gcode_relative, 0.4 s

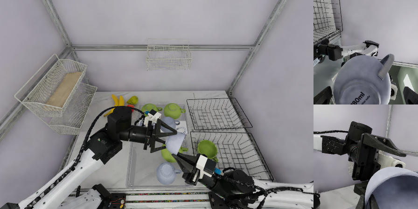R 105 -11 339, 50 82 28, 84 -54 10, 7. L 155 6 353, -10 -98 -16, 4 -16 99, 91. Camera -55 59 796, 64 -1 -76, -1 -100 1

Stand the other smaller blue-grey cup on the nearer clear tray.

T1 G91 G1 X0.0 Y-0.1 Z0.0 A0.1 B0.0 C-0.1 S0.0
T2 G91 G1 X-0.2 Y0.1 Z-0.4 A0.0 B0.0 C0.0 S92.4
